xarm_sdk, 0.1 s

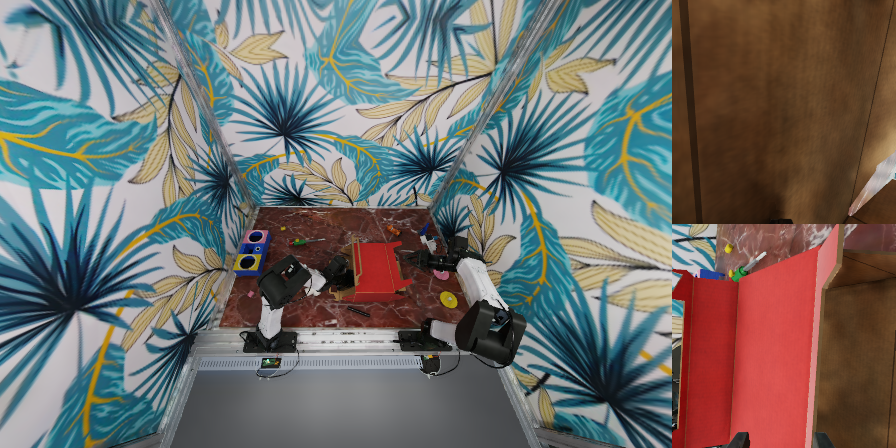R 270 -249 192, 40 76 -50, 6 -57 -82, 30. L 240 -56 13, 11 -78 -61, 8 -61 79, 0. Camera -105 62 890, 63 -2 -78, -1 -100 2
right.set_servo_cartesian([270.1, -249.2, 192.1, -121.6, -15.8, -18.3])
right.set_gripper_position(276)
left.set_servo_cartesian([240.2, -56.5, 13.0, 127.6, -0.1, 7.8])
left.set_gripper_position(0)

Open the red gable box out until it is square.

right.set_servo_cartesian([271.3, -253.5, 185.4, -123.2, -14.3, -18.8])
right.set_gripper_position(280)
left.set_servo_cartesian([237.1, -48.0, 1.6, 131.0, 1.5, 9.8])
